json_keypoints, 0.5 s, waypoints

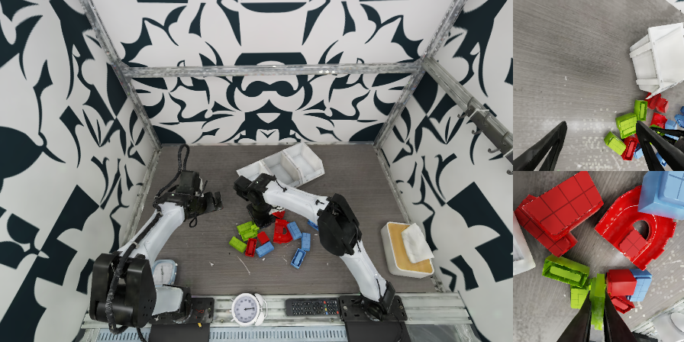R 279 47 61, -2 -1 -100, -87 -49 2, 13. L 323 238 124, 44 -18 -88, 19 -94 29, 92. Camera -97 63 884, 61 0 -79, -1 -100 -1
{"right": {"points": [282.1, 47.4, 180.5, 293.4, 54.7, 60.2, 264.9, 38.9, 60.9]}, "left": {"points": [270.1, 260.3, 229.3, 333.8, 185.6, 140.2, 312.8, 291.1, 107.7]}}

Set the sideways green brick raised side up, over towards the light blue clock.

{"right": {"points": [215.6, 56.8, 209.3, 265.4, 74.5, 101.1, 250.7, 62.8, 94.2]}, "left": {"points": [272.6, 250.0, 243.7, 302.3, 154.6, 156.6, 258.7, 248.0, 111.9]}}
